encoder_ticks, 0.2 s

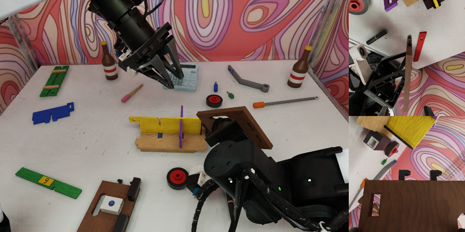R joints 76 55 18 -4 67 -86, 201 -142 133, 96 5 -27, 18 59 78, 84. L joints -39 111 118 -81 35 -96, 260 -23 242, -19 -59 -79, 82 -54 20, 31. Camera -127 -34 495, 74 2 -68, 0 -100 -3
2912,2677,2255,1998,2811,1067,84,1609,3311,3387,1129,2445,953,31

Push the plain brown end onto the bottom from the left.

2912,2677,2255,1998,2811,1070,43,1577,3300,3305,1220,2439,923,40
